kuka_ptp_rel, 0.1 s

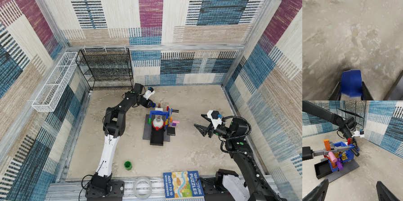R joints -11 50 27 2 -57 -19, 280 -214 223, 66 73 -21, 74 -67 -1, 73. L joints -18 147 123 -36 32 16, 545 42 31, 24 -62 -75, -71 -64 30, 27. Camera -112 48 915, 62 0 -79, -3 -100 -2

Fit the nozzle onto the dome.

R: GRIP(73.0)
L: PTP_REL {A1 0.00, A2 -0.05, A3 -0.08, A4 0.02, A5 0.00, A6 0.00}
L: GRIP(0.0)
